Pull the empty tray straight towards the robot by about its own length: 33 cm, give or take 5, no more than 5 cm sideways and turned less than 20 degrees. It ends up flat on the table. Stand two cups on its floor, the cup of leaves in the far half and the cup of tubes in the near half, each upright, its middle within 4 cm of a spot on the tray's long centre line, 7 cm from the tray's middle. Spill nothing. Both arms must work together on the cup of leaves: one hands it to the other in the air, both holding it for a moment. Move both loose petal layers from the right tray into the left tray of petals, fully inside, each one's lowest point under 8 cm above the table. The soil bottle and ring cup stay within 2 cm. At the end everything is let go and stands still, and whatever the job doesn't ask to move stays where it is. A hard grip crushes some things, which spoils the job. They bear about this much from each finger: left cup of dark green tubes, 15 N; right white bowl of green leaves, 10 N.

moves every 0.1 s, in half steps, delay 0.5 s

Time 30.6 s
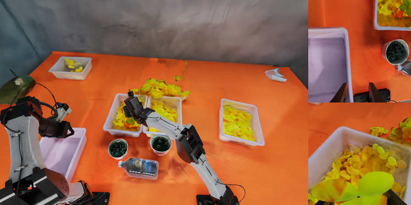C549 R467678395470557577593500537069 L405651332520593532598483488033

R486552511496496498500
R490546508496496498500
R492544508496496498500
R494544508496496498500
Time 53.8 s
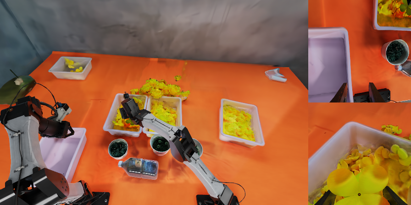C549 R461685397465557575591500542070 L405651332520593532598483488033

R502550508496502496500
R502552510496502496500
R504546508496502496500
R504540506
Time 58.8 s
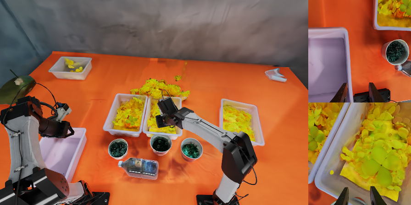C549 R515673363476585547595509531033 L405651332520593532598483488033

R569492443486496507500
R569492441488496507500
R569494443490494506500
R569496443490494506500
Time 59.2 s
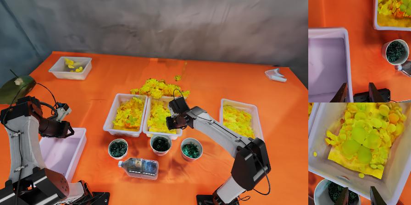C549 R528672357478590537596513525033 L405651332520593532598483488033

R569500443490494506500
R567502443488494507500
R565504443488494507500
R563506443486494507500
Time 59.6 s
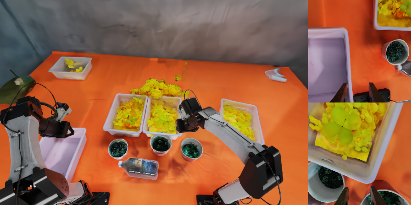C549 R541672350479593529597516521033 L405651332520593532598483488033

R560508445486494507500
R536506458492492508500
R528508463494492508500
R524510461494492508500
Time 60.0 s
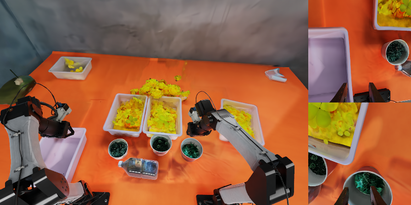C549 R555672343479595522597518517033 L405651332520593532598483488033

R528512461492494506500
R520510465494494506500
R511514471498494506500
R503518474500494506500
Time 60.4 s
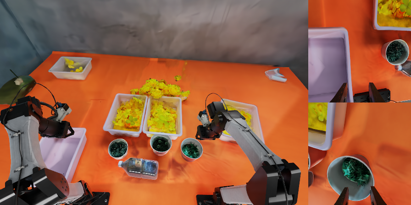C549 R565673337479597515597519514033 L405651332520593532598483488033

R501518476500494506500
R499514482504496506500
R499512484504496506500
R499514482504498506500
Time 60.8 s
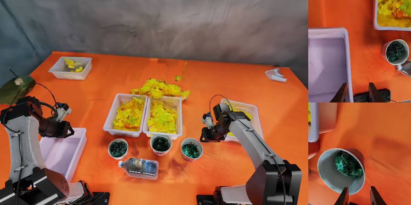C549 R571675334478597510597520513033 L405651332520593532598483488033

R499512484504498506500
R497506484502498506500
R495500486504498506500
R493500486504498506500
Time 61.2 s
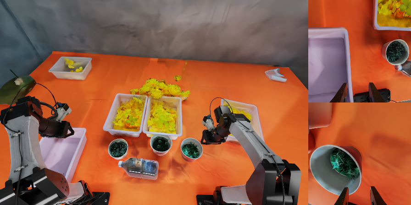C549 R572678332478597508597520514033 L405651332520593532598483488033

R493500486504498508500
R493500486502498506500
R494498490502498506500
R494498494
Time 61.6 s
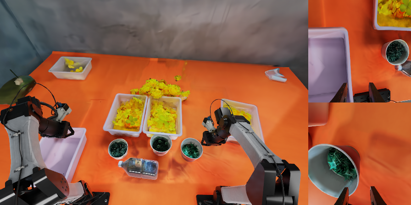C549 R573680332478597508597520514033 L405651332520593532598483488033

R496500496
hold
hold
hold
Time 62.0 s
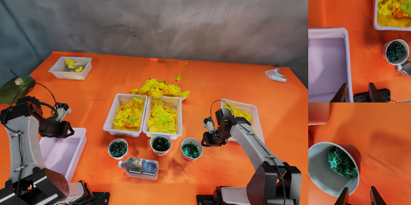C549 R573680331477597509597522515033 L405651332520593532598483488033

hold
R498516502
R494532506
R490540504498500498500
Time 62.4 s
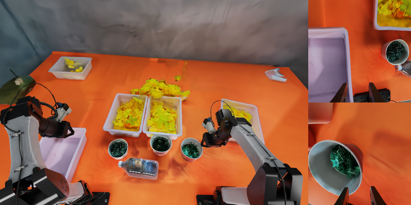C549 R572680330475596509596523515033 L405651332520593532598483488033

R488540503
R490538500494502496500
R488536499492500496500
R492528496492502496500
R494526498492502496500
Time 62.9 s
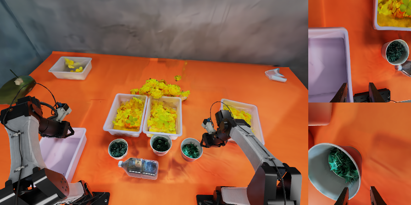C549 R572683331475596512596523516033 L405651332520593532598483488033

R494526500494502496500
R492530500494502496500
R492532498492502494500
R494530496490502494500
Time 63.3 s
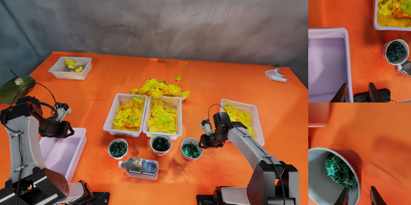C549 R571687332475596513596523516033 L405651332520593532598483488033

R496522496492502494500
R498518496492502496500
R498514496494500496500
R498514498494500496500
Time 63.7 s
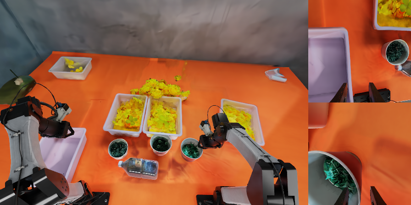C549 R570689333475596514596523516033 L405651332520593532598483488033

R498514498494500496500
R498514498494500496500
R498510498494500496500
R500506498
